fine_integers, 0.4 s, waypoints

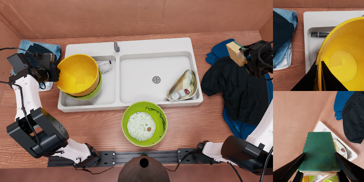R 339 -366 369, 72 16 -68, -54 -49 -69, 55. L 408 421 197, 63 -13 -77, -11 -99 7, 6. Camera 3 19 887, 38 2 -93, -3 -100 -4
33923,-36583,36873,-21821,11747,-8217,5454,40771,42089,19658,28548,-1238,10185,554

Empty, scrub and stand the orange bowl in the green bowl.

33924,-36624,36823,-21826,11780,-8195,1424,40803,42066,19991,28575,-1282,10144,3646
